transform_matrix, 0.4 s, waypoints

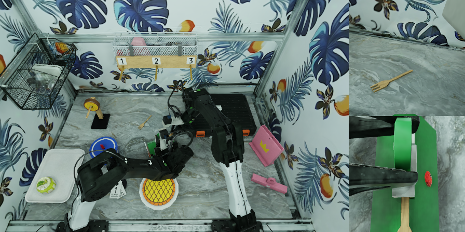R 398 -57 113, -24 57 -78, 92 38 0, 20. L 364 4 133, 93 36 -13, 36 -93 0, 31. Camera -127 -58 898, 63 0 -78, -1 -100 0
right matrix: -0.301 0.924 -0.236 0.398 0.725 0.382 0.573 -0.057 0.620 0.001 -0.785 0.113; gripper: 0.020
left matrix: 0.124 0.359 0.925 0.364 0.047 -0.933 0.356 0.004 0.991 0.000 -0.132 0.133; gripper: 0.031

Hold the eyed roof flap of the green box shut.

right matrix: -0.300 0.925 -0.232 0.394 0.723 0.379 0.578 -0.045 0.623 0.006 -0.782 0.113; gripper: 0.009
left matrix: 0.153 0.337 0.929 0.366 0.051 -0.942 0.333 0.002 0.987 -0.003 -0.161 0.129; gripper: 0.024
